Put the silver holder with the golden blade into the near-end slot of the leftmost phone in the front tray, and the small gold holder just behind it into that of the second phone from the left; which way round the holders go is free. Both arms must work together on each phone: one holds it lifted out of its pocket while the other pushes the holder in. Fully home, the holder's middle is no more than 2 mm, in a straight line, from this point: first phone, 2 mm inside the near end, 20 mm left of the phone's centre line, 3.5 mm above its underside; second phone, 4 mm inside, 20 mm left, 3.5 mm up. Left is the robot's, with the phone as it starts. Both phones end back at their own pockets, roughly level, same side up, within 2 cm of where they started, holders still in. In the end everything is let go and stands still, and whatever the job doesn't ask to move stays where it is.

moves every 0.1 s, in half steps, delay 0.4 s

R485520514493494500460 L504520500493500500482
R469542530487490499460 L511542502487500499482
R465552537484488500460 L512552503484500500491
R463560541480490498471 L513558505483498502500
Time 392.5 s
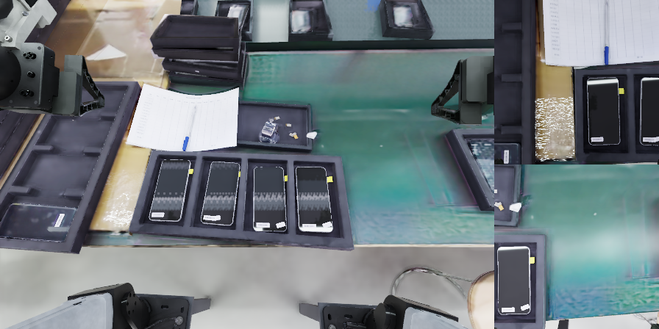C561 R572563303504589546600498495092 L435563310503589546600501493092

R463558541480490498482 L512558507483496502500
R465554537483490497500 L511554504484494500500
R466558538481490496500 L510556506484494500500
R464558539482490494500 L513556505484494500500
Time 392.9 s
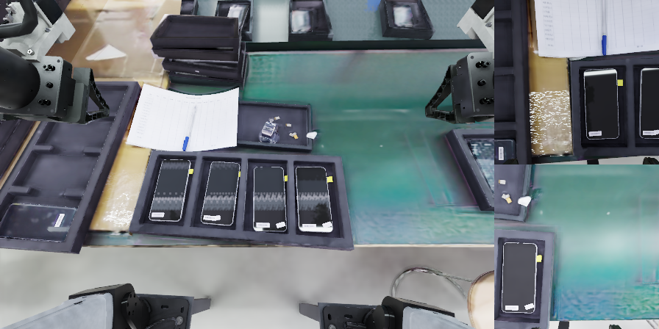C561 R567570308500592539600499504029 L437570310503592539600500491075

R464554539482490494500 L513554505484494500500
R464556539482490494500 L511556504483494502500
R463554543483490493500 L511558504483494502500
R465544544488490493500 L511554504483496502500
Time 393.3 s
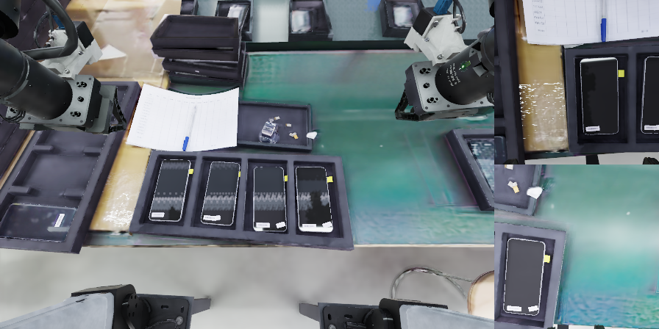C561 R560579314498595530599498512025 L439579311503596529600500491075

R462540550490490494500 L514556504483496502500
R461536556492488493500 L513558505483494502500
R462534554492488493500 L512556503484494500500
R461540551491488492500 L512558503483494502500
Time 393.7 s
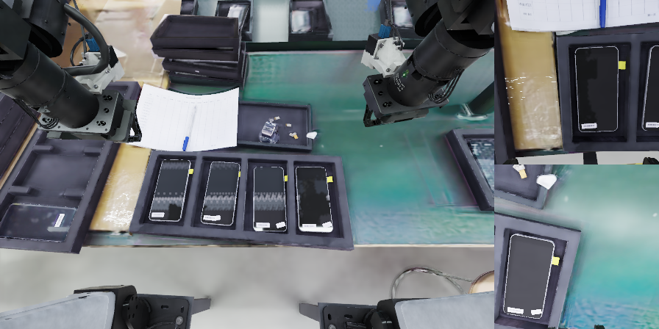C561 R553591319498599516598498520025 L441588311502598519600500491075

R460542553489488491500 L514558504483496502500
R461538547489488491500 L514556504483496502500
R460544549489486491500 L512558503483494502500
R460544549489486491500 L513560501483494502500
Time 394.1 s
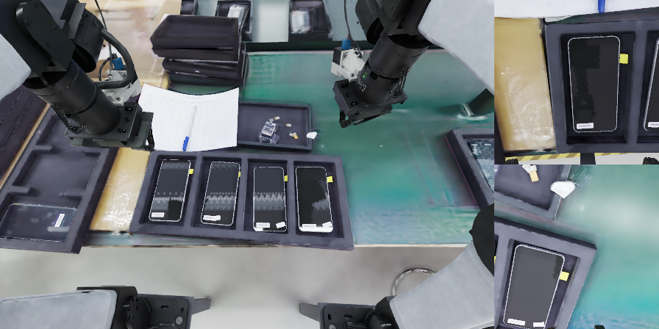C561 R547599326500600508596498527025 L443596311502599510600499491075

R463542548491486492500 L513556501483496502500
R461546547492484493500 L513556501483496502500
R461546547495484493500 L515556502483496502500
R462544545495484493500 L513554501483496502500
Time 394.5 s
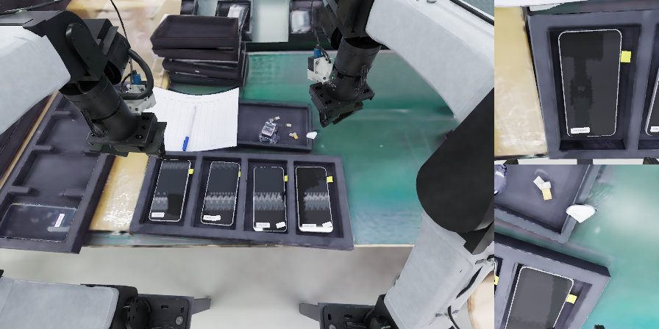C561 R540608334503600500594497534025 L446606312501600500600499492075

R473530531497488494500 L510540499487496502500
R478524526500488496500 L507532500490496501500
R482518524502490497500 L509528501493496500500
R481518526502490497500 L509530501493496500500
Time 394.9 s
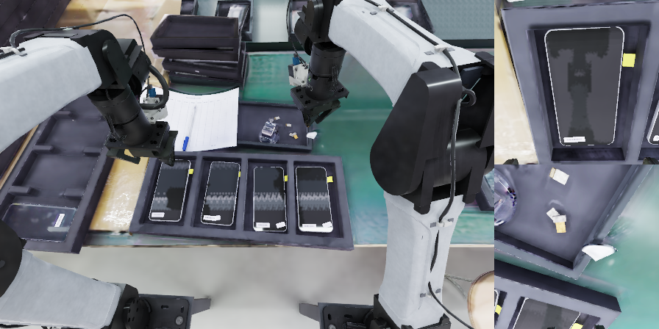C561 R534616340506600494592497540025 L448614312500600490600499491075

R482522519499490497500 L510528499493496500500
R485522519499490497500 L508524498493496500500
R487516515499492497500 L508522498493496500500
R487514515501492498500 L507520500496496500500
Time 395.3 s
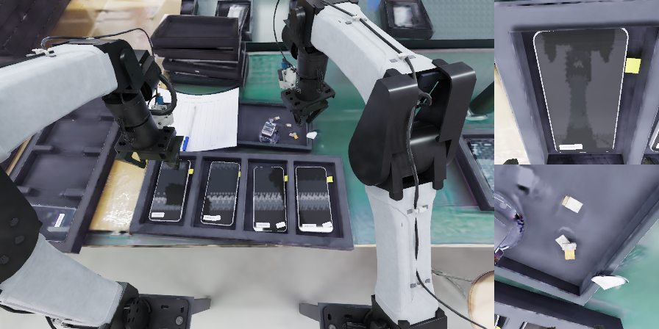C561 R531620343507599493590496543025 L449618312500599486600499492075

R487512515501492498500 L509518501496496500500
R487514515501492498500 L509518501
R488512514501494498500 L507516500
R491508508501494498500 L507512500
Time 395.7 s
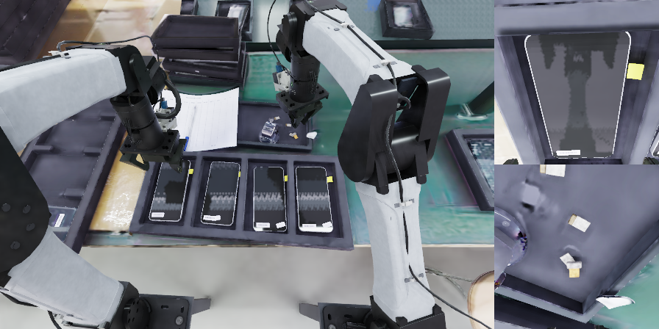C561 R530623345508599492589497545025 L449621312500598483600499492075

R493504505501494498500 L505510499
R493502505 L504510498
R493502505 L504510498
R493502505 L505508496
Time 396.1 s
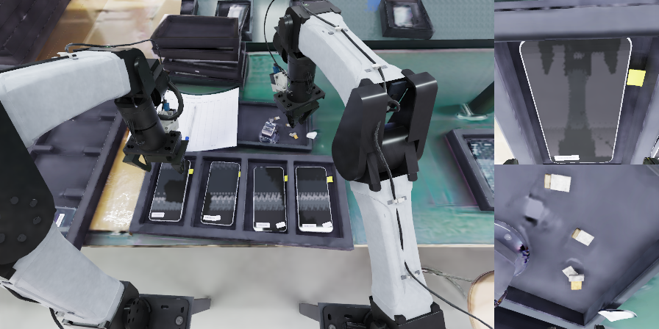C561 R529625346508599492588497547025 L449622313500598482600499492075

R495502504 L504506498
L503504499
hold
hold
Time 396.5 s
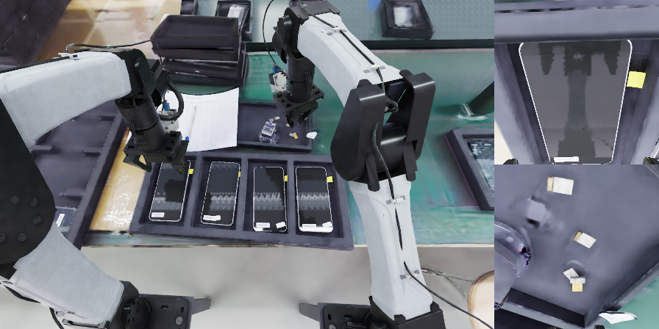C561 R528625347508599493588496548025 L450623312499598481600499493075

hold
hold
hold
hold
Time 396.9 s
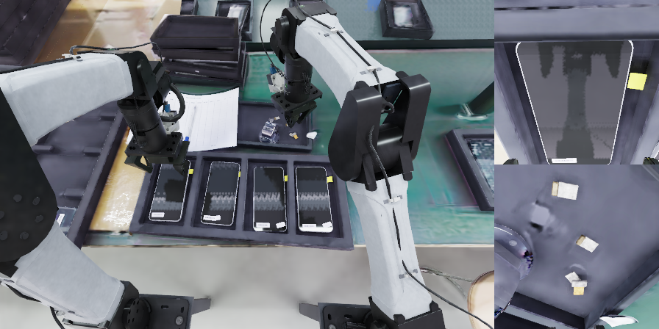C561 R528625347509599493587496549025 L450624312499598481600499494075

R500508500498502499500 L502506501497500501500
R501516498497504498500 L502514501
R501522498497506498500 L502518504496498500500
R501524498497508498500 L501518503
R503524499497510498500 L501518503496498500500
R504526498497512498500 L501516503
R503528499497510498500 L501516503495498501500
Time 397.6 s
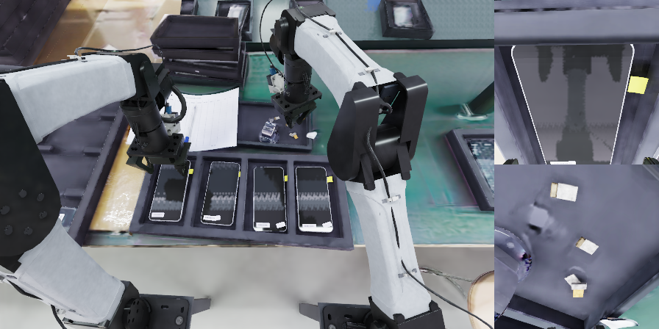C561 R528627347510599491587496549025 L450625312499598480600499494075

R504526498497508498500 L501516503
R503526499497506498500 L501518503495498501500
R503526499497506498500 L500516504
R503524499497506498500 L500518504497500501500
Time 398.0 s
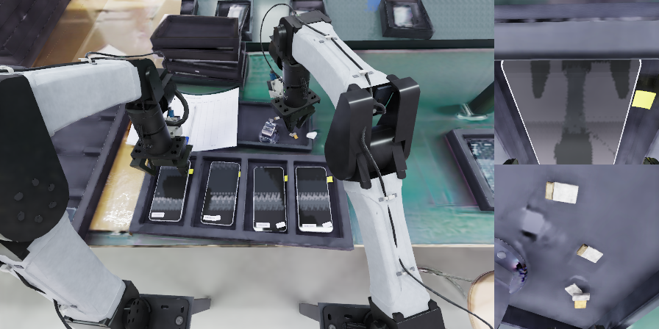C561 R528630346510599489588496547025 L450629313499597477600499494075

R503522499498506499500 L500516504497500501500
R502518501 L499514502497500501506
R503518499498506499500 L499512502497500501506
R505518491495506497500 L499506502
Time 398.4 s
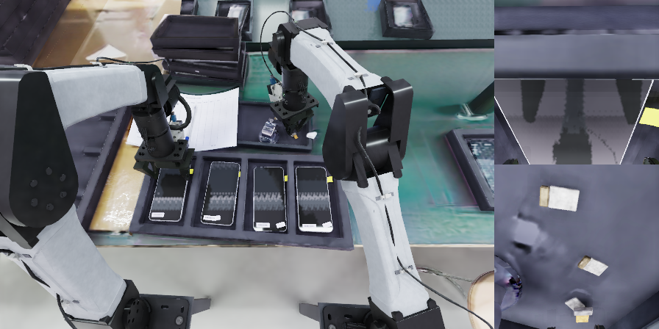C561 R528634346511598486588497547025 L450632313499597474600500495075

R504516493495504497500 L499504502500500500509
R503512495 L499504502500500500509
R504506498 L502506501498500499505
R504504498 L506510501
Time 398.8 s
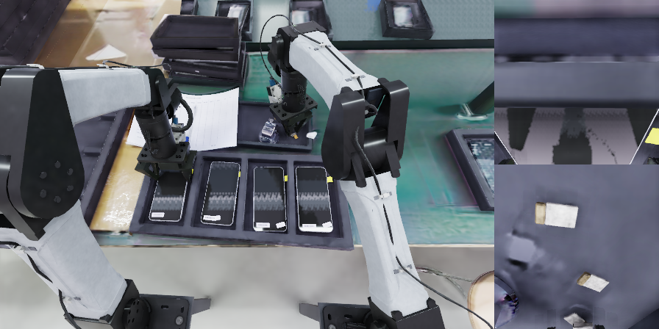C561 R528636347511599487589496546025 L450635312499596472600500495080

R502504497 L506512501
R503504499 L508514502496498495500
R504504498 L509514501496498495492
R501504498 L509518501496498495492
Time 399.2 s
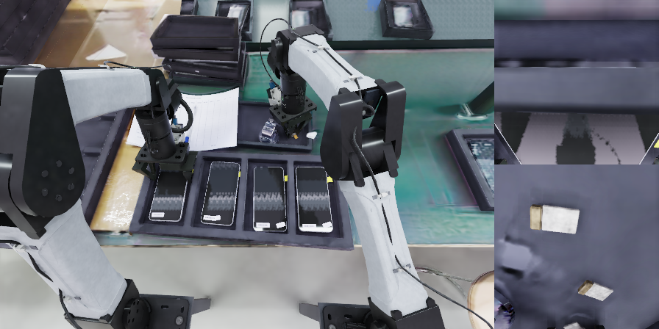C561 R528637347511598486589496546025 L449635313496596472600502495088

R502504497 L509512501498500496495
R502504497 L506508501
R502504497 L506508501
R500500500500500500500 L500500500500500500500
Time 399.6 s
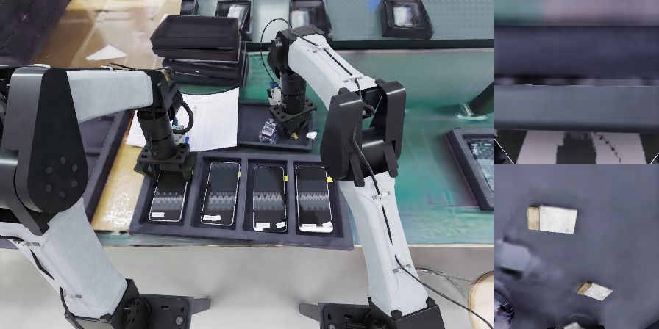C561 R528637347511598486589496545025 L449637312497596471600502495081

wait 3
R500500500500500500485 L500500500500500500479
R500500500500500500485 L500498500500500500479
R502500501500500500484 L500498500500500500485
R500500500500500500487 L500498500500500500485
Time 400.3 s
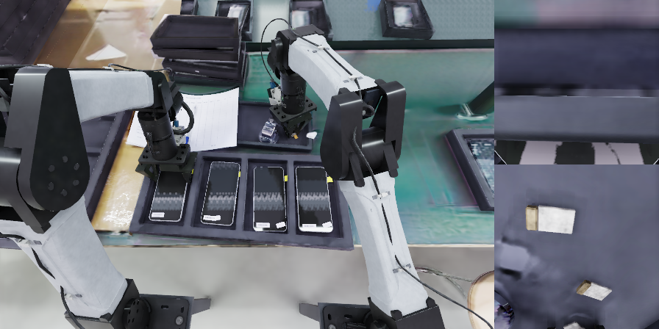C561 R528637347511598486589496545025 L449637312497596471600502495081

R500500500500500500488 L500498500500500500485
R500500500500500500488
hold
hold
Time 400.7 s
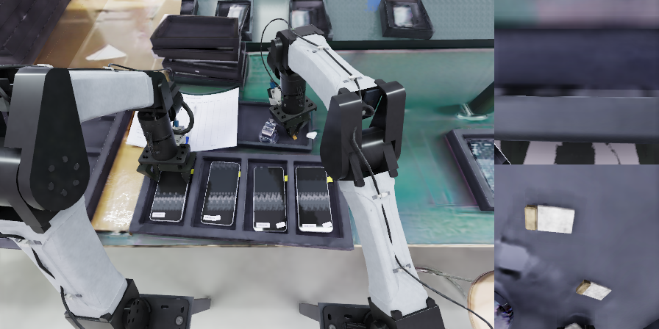C561 R528637347512598486589496545014 L449637312497596471600502495076

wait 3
R500500500500500500514
R500500500500500500512
R500490500502500501509
R498480499
R497466498504500505500
R496452502507500504500
R498430503510500506500
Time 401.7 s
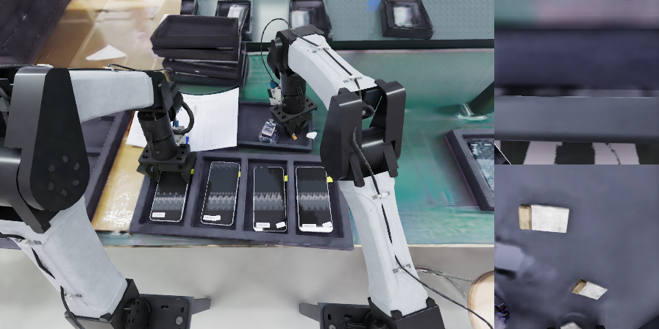C561 R529637347513598486589495545025 L449637312497596471600502495076

R498410508516500509500
R495412516519498511500
R492418514519498511500
R491436511516498509500
R493450508510498506500
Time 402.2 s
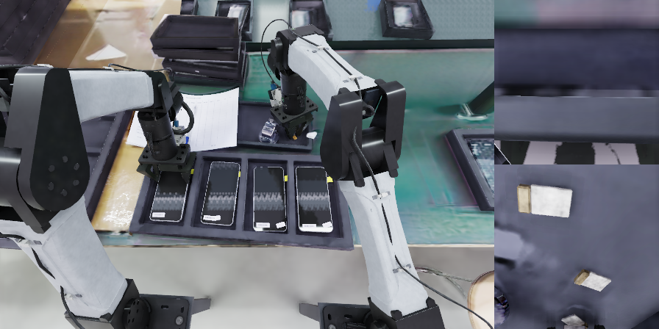C561 R529635345513598484589495545025 L449637312497596471600502495076

R495458504508498507500
R493460508510498506500
R492460509510498506500
R495466504508498507500
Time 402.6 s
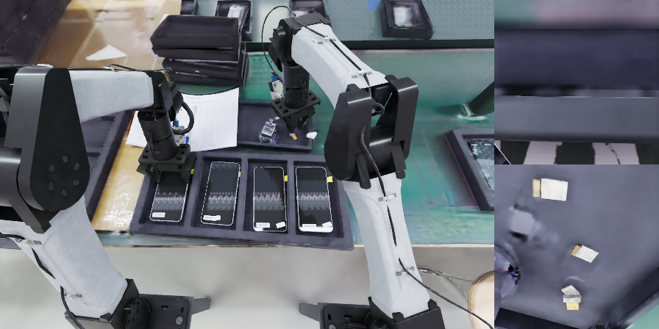C561 R529630346512599488589494545025 L449637312497596471600502495076

R496484502
hold
R501508498
R501510498
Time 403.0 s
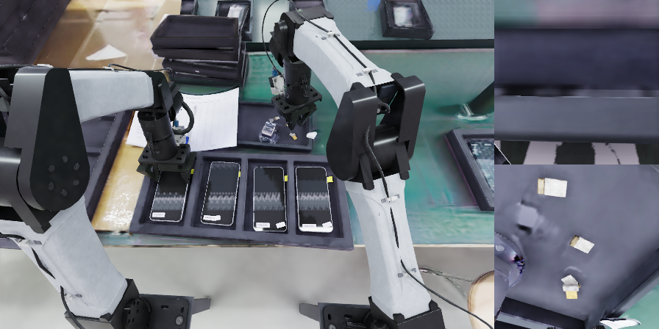C561 R529625347511599492589494545025 L449637312497596471600502495076

R503508499
R503508499
R503508499
R503508499
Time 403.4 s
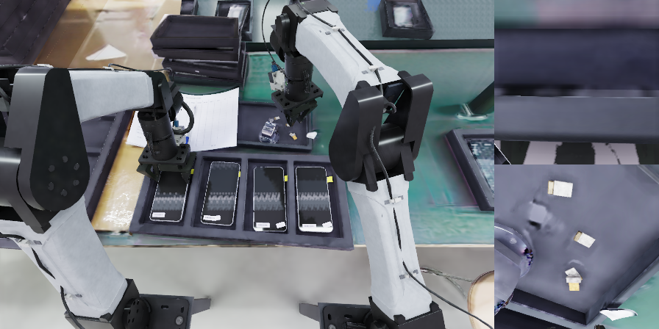C561 R528624347509599493589495546025 L449637312497596471600502495076

R503508499
R503508499
R501508498
R501508498
R500506500
R500506500
R500504500
R500504500
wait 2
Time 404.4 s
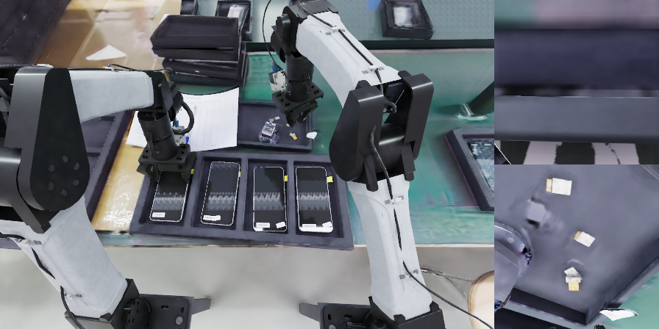C561 R528624347509599493589495546025 L449637312497596471600502495076

R498510499497498498500
R498518499
R497522501497496498500
R496518500497494498500
R497520498497494498500
R496522500496494500500
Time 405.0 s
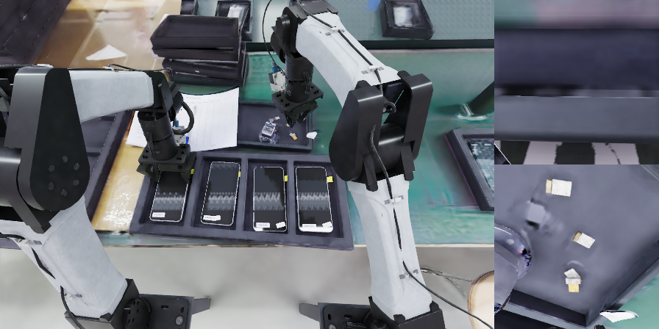C561 R528626346509599491589496546025 L449637312497596471600502495076

R496522500497494498500
R496526500495496497500
R496524500
R494520503
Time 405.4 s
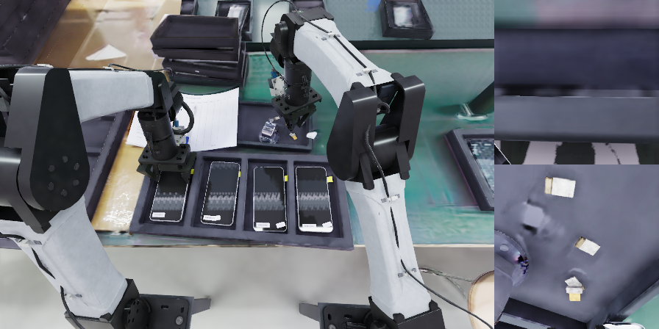C561 R528628346510599490588496547025 L449637312497596471600502495076

R495514504500496500500
R496516500
R497516498
R497518498497498498500
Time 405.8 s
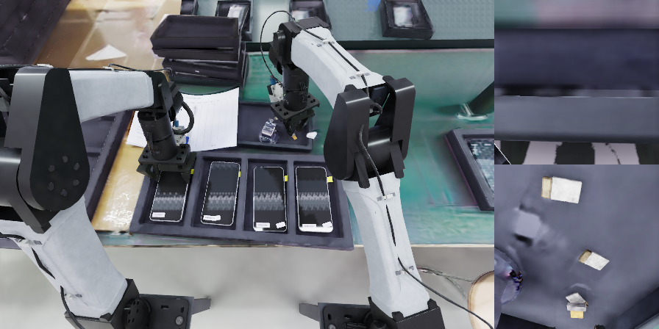C561 R528633346511599487588497548025 L449637312497596471600502495076

R496520495
R496522495495498497500
R498520496
R496514500
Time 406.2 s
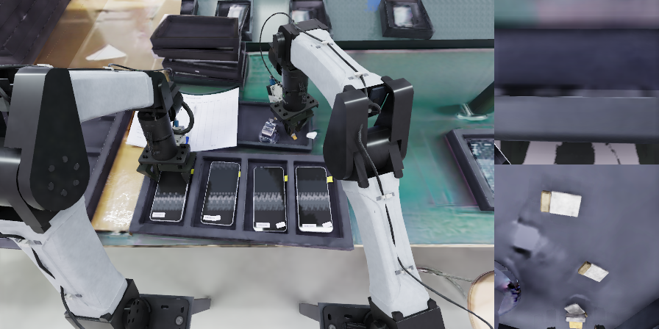C561 R528634346511599487588497548025 L449637312497596471600502495076

R496508500
R496508500
R496508500
R496508500
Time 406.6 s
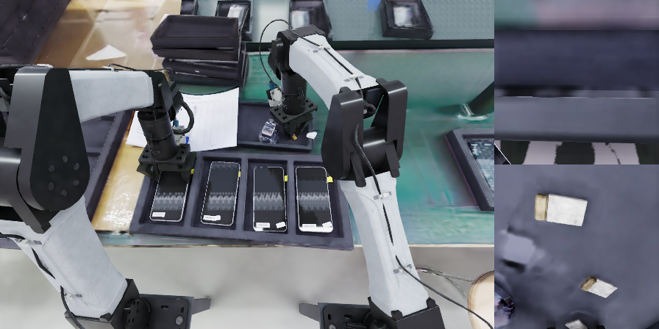C561 R529637346511598485587497548025 L449637313497596471600502495076

R496508500
R498508499
R500506500
R500506500
R500506500
R500506500
R500506500
R500506500
R500506500498500499485
R500506500498500499485
R502506501498500499492
R504506500
R504506500
R504506500
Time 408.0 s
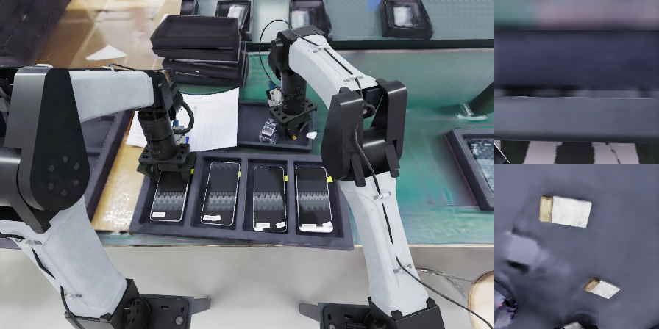C561 R528637346510598485587498548011 L449637313497596471600502495076

R503506499499500497489
R503506499499500497489
R504506500499500497490
R504506500
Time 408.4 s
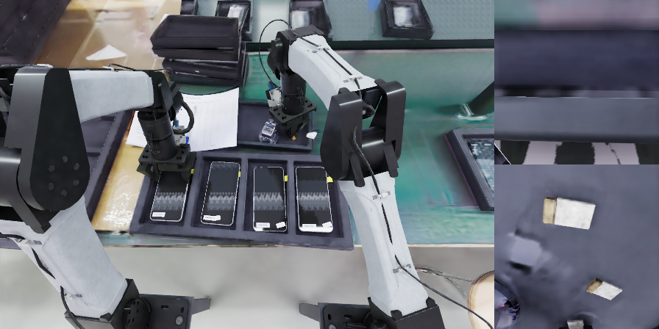C561 R528637346510598484587498548011 L449637313497596471600502495076

R504506500
R504506500
R504506500
R504506500
R504506500
R504506500
R504506500
R504506500
R504506500
R503498499 L500492500503500499490
R500492500500500500490 L499484502
R500482500 L499472502507500500490
R499472502504500500490 L501460503510500499490
R500460504508500502490 L501448503513500498490
R500446504509500501490 L499446502514500499490
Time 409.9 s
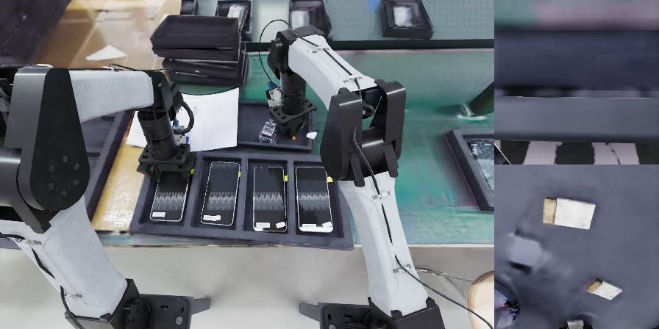C561 R528637346510598484587498548011 L449637313497596471600502495076

R500430500511500502490 L499444502514500499490
R499416506516500505490 L500442500514500499490
R498418508517500503490 L499460497510500499490
R498418508516500505490 L500476500507500500490
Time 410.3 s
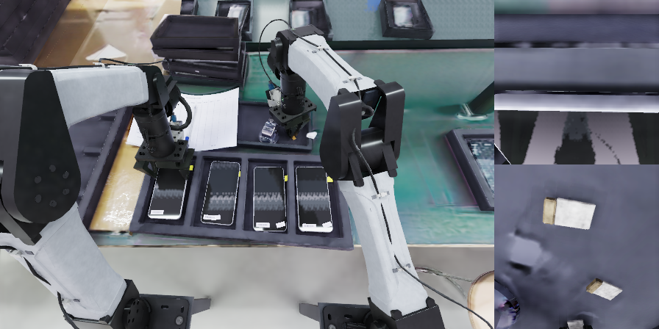C561 R528637346511598484587498548011 L450631313498597477600501495076

R499426506514500504490 L499488497
R499432506512500503490 L499492497
R499432506514500504490 L499492497
R498432508514500504490 L499492497
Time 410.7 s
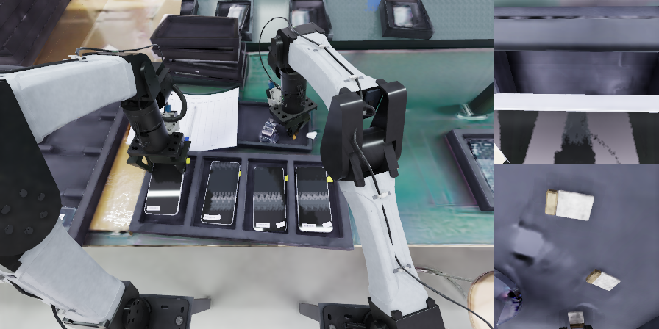C561 R528635346510598485587498548011 L450625314498598483600501495076

R497436510514500504490 L499492497
R498452508511500502490 L498494499
R499474506506500501490
R498492503
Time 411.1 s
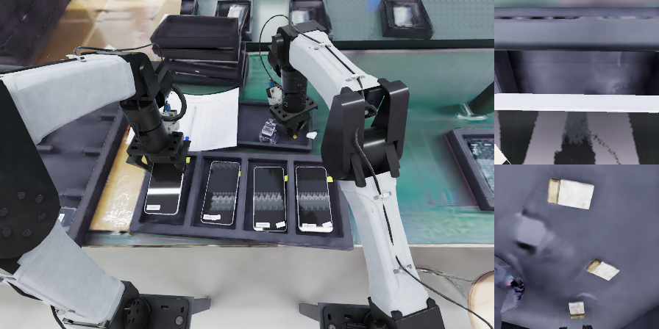C561 R528632345510598486587498548011 L450624314498598483600501495076

hold
hold
hold
hold
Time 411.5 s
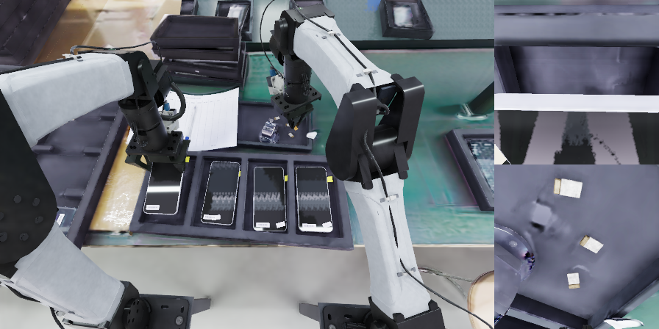C561 R528626346509599490588497548011 L450624313498599483600501495076

hold
hold
hold
R500492500505514503490 L509498505497484498490
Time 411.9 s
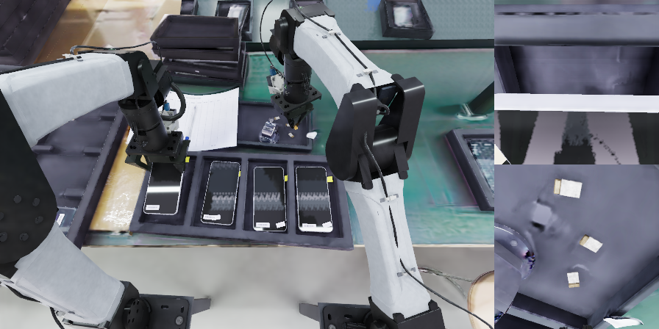C561 R528626346509599490588497548011 L450624313498599483600501495076

R500482500510528506490 L517496510496468495490
R500474496513540510490 L526498519496454495490
R501470491512548511490 L530504520492446493490
R498474487509552512490 L533512515489442491490
R493482484504554514490 L536514514489442491490
R489488480500556516490 L538514515489442491490
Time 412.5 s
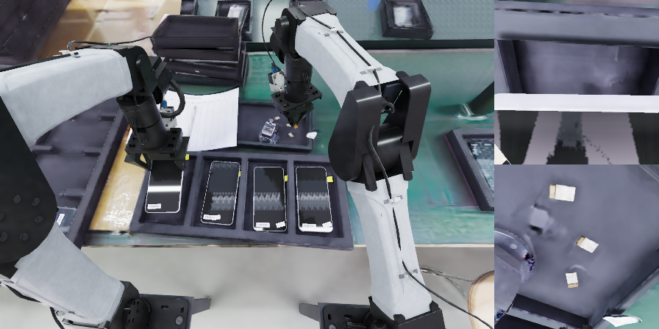C561 R527624347507600496591495541011 L451621315501599484600500506076

R484488477497556517490 L538512515490442490490
R478488474492556521490 L538512515488440489490
R474486473491556523490 L538512515488440489490
R471488470490558525490 L540512519490440490490
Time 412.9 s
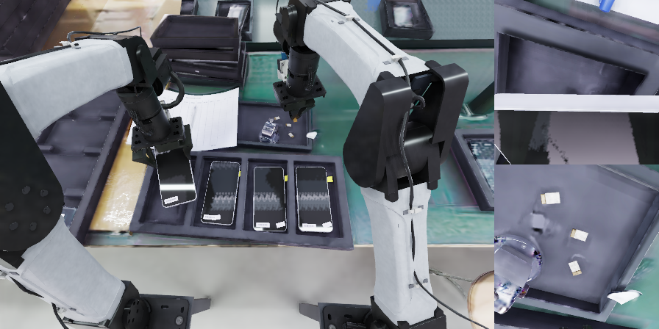C561 R526618347503600502598497520011 L455620318508598484595497532076

R468488468489558526490 L538512518491442488490
R468486468489556526490 L539512520491442488490
R465486468491556527490 L539512520492442486490
R463486467491554527490 L539510520494442487490
